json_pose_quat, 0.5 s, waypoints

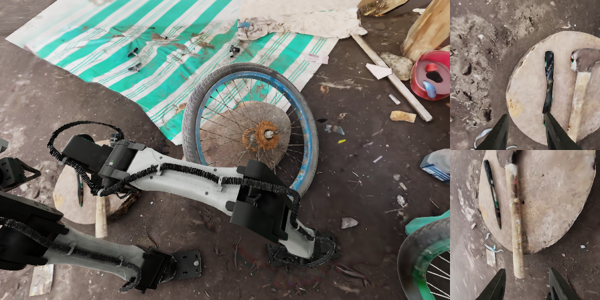R 214 299 172, 15 54 -83, 10 -84 -53, 45. L 270 540 167, 35 -9 -93, 26 -95 19, 39. Camera 7 2 711, 45 -2 -90, -12 -99 -4
{"right": {"position": [0.214, 0.299, 0.172], "rotation": [0.277, -0.956, -0.026, -0.088], "gripper": 0.045}, "left": {"position": [0.270, 0.540, 0.167], "rotation": [0.072, 0.972, 0.148, 0.167], "gripper": 0.039}}

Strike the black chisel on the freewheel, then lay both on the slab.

{"right": {"position": [0.214, 0.302, 0.173], "rotation": [0.282, -0.955, -0.025, -0.088], "gripper": 0.046}, "left": {"gripper": 0.040}}
